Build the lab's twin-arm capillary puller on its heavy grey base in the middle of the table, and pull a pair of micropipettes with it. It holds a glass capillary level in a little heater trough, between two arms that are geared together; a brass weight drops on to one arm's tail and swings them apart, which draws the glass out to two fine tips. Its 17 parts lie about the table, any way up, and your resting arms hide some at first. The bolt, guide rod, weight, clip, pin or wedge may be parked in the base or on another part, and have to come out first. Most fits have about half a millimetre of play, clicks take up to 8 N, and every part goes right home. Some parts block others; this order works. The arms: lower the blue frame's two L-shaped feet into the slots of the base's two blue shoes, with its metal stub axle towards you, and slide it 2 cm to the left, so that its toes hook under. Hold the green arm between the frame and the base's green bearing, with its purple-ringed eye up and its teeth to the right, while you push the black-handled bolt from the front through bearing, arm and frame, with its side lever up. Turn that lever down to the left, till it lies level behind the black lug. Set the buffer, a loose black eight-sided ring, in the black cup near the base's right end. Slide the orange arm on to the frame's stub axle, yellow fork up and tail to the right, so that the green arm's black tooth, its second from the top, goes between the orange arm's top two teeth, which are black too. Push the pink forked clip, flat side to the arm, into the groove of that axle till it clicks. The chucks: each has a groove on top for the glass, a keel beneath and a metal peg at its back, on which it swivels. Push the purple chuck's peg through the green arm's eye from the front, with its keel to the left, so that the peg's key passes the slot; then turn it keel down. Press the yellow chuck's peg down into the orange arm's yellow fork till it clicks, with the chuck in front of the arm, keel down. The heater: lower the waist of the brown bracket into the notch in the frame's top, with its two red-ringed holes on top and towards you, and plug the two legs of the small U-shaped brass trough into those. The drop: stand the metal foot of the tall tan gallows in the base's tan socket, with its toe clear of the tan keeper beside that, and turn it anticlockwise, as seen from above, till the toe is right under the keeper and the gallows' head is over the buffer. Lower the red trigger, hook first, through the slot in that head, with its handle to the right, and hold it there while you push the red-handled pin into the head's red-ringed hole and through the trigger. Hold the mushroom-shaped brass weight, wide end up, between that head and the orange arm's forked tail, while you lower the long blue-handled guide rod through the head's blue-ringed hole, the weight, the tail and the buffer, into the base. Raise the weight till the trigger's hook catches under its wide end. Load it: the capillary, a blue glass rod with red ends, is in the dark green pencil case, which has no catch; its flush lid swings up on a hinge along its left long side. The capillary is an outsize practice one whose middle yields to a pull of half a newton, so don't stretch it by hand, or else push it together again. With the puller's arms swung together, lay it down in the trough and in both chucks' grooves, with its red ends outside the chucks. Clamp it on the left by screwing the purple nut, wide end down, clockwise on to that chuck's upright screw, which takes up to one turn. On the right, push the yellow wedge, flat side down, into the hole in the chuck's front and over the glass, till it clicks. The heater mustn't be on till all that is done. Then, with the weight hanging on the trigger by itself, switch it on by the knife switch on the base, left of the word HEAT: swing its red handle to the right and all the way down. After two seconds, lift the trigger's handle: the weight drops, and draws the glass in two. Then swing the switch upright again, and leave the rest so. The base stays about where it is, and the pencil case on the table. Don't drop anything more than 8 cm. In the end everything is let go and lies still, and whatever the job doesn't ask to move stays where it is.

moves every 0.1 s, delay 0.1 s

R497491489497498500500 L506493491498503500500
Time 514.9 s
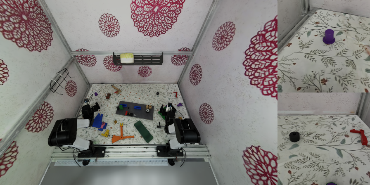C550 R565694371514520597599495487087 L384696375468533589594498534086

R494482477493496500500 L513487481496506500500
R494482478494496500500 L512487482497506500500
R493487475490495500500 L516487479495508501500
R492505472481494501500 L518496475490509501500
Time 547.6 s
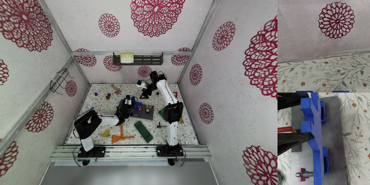C550 R504665378437578503522514597087 L481673379517502598598502483050

L499492501504500496490
L497486502504500496490
L496481502504500497490
L498481501504500497490
L498481501504500497490
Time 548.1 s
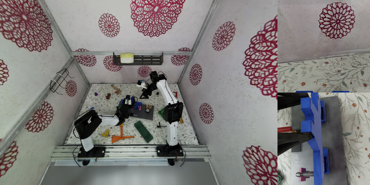C550 R504665378437578503522514597087 L481673380517503598598503483050

L498483501504500496490
L499485500504500495490
L499487500505500495490
L500489499505500495490
L500489499505500495490
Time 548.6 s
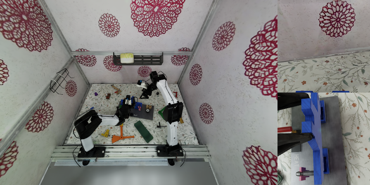C550 R504665378437578503522514597087 L481673380517503598598503483050

L500490499504500496490
L500491500504500496490
L499492500504500496490
L499492500504500496490
L500492500504500497490
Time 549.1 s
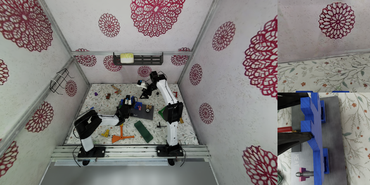C550 R504665378437578503522514597087 L481672379517502598598502483050

L500492500503500497490
L500492500503500497490
L500492500503500497490
L500492500503500497490
L500492500503500497490
L500492500503500497490
L500493500503500497490
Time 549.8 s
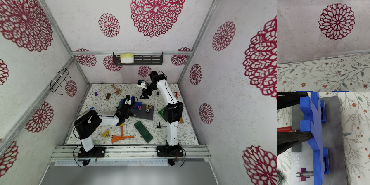C550 R504665378437578503522514597087 L481672379517501598598501483050

L500495500502500498490
L500498500
hold
hold
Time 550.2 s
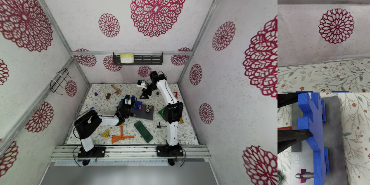C550 R504665378437578503522514597087 L481670379517499598598500483050

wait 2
L500506500
L500510500
L500509500
L500509499
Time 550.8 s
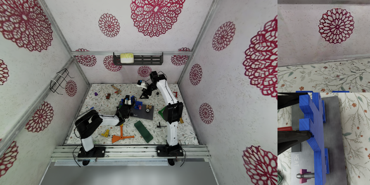C550 R504665378437577503522514597087 L481672380517499598598500483050

L500507499
L500505499
L499505500500499501490
L499503499
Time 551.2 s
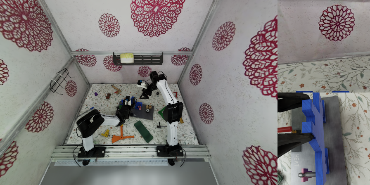C550 R504665378437577503522514597087 L481674380517499599599500483050

L500502499
L500503499
L500504499
L500504500
